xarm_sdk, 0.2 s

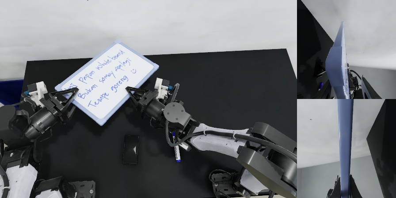R 308 66 194, 66 75 -3, -19 12 -97, 10. L 290 230 223, 71 -68 -18, 11 -15 98, 47. Camera 55 17 807, 34 -2 -94, -5 -100 0
right.set_servo_cartesian([307.7, 65.9, 194.3, -92.0, 12.9, -41.8])
right.set_gripper_position(92)
left.set_servo_cartesian([289.6, 230.3, 222.5, 100.3, -1.8, 45.7])
left.set_gripper_position(437)

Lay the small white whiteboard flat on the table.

right.set_servo_cartesian([310.0, 63.7, 194.3, -92.1, 11.9, -43.0])
right.set_gripper_position(0)
left.set_servo_cartesian([283.7, 245.3, 225.6, 100.1, -0.7, 47.7])
left.set_gripper_position(510)
